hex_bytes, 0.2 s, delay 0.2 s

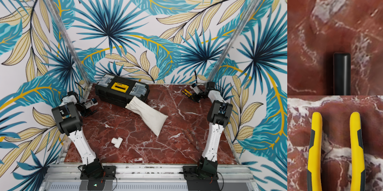R 445 855 688, -40 76 51, 79 0 61, 55. L -411 854 510, 27 94 22, 62 0 -79, 26. Camera 868, 1 78 63, 100 -2 0

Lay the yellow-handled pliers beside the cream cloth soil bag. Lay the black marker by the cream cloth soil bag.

8057FF7FC7FB806806FFF80B7FF7F8803807807FFF
